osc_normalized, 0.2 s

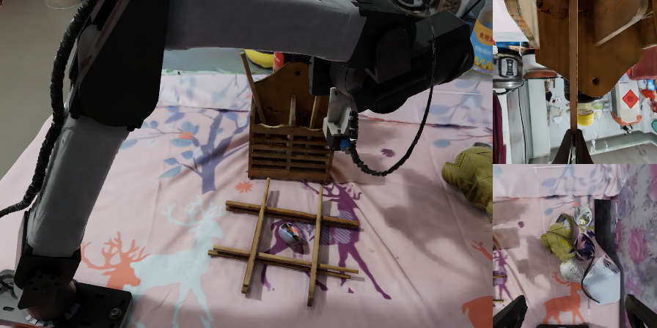R 278 -354 297, 43 0 -90, 1 -100 0, 93. L 345 -9 224, 88 33 -35, -33 94 6, 6. Camera -238 1 554, 71 14 -69, 19 -98 0

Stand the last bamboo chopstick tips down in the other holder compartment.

[0.000, 0.000, 0.000, 0.000, 0.000, 0.000, -1.00, -0.002, 0.000, -0.005, 0.000, 0.000, 0.000, 1.00]
